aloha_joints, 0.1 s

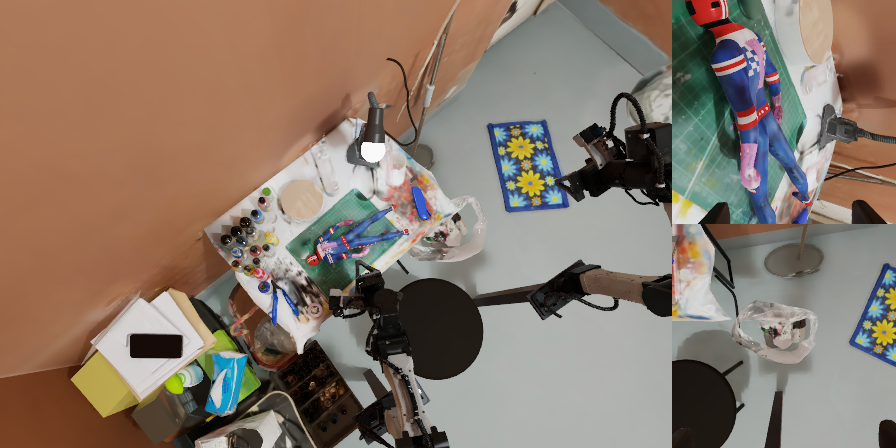R joints -14 76 98 -84 -7 -12, 270 -355 315, 47 1 -88, 0 -100 -1, 94. L joints -24 76 32 13 -13 -87, 360 189 131, 85 -14 -51, 46 -26 85, 59. Camera 283 312 1185, 21 -13 -97, -53 -85 0
[-0.421, 1.334, 0.560, 0.223, -0.222, -1.521, 0.63, -0.243, 1.333, 1.706, -1.473, -0.126, -0.211, 1.00]

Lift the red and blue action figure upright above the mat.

[-0.405, 1.548, 0.563, 0.420, -0.209, -1.507, 0.64, -0.243, 1.333, 1.706, -1.473, -0.126, -0.211, 1.00]
